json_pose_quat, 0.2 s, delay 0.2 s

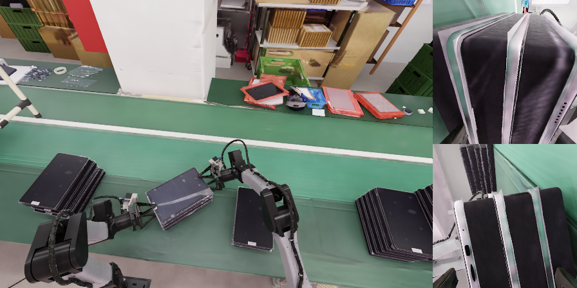R 426 64 86, -25 94 -25, 3 -25 -97, 91. L 266 253 76, 54 -82 -20, 13 -16 98, 75. Camera -42 -14 890, 66 4 -75, 10 -99 3
{"right": {"position": [0.426, 0.064, 0.086], "rotation": [0.607, -0.785, -0.088, 0.090], "gripper": 0.091}, "left": {"position": [0.266, 0.253, 0.076], "rotation": [0.607, 0.740, 0.231, 0.177], "gripper": 0.075}}

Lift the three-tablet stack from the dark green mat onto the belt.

{"right": {"position": [0.412, 0.073, 0.112], "rotation": [0.628, -0.763, -0.119, 0.097], "gripper": 0.090}, "left": {"position": [0.270, 0.248, 0.108], "rotation": [0.634, 0.729, 0.161, 0.203], "gripper": 0.073}}
